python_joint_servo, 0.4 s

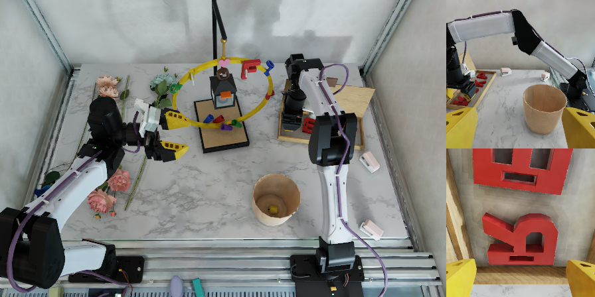R joints 8 144 134 -79 0 105, 488 -249 42, 1 1 -100, -99 16 -1, 69. L joints -12 74 46 23 77 4, 255 76 298, -2 -100 -1, -100 2 2, 63. Camera -158 -9 950, 50 -1 -87, -1 -100 1
right.servo_j([0.136, 2.518, 2.346, -1.381, -0.003, 1.836])
right.gripper.move(0.069)
left.servo_j([-0.211, 1.292, 0.802, 0.403, 1.353, 0.067])
left.gripper.move(0.063)

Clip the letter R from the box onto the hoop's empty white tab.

right.servo_j([0.133, 2.573, 2.334, -1.349, -0.006, 1.833])
left.gripper.move(0.064)
